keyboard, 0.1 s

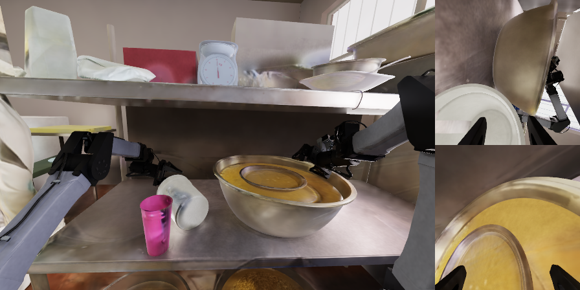R 360 189 626, -25 40 88, 83 56 -1, 92. L -163 273 648, 96 26 5, 26 -96 9, 46. Camera 391, 0 19 98, 100 -3 0

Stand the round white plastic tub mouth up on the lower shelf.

R> r1 w1 L> f1 x1
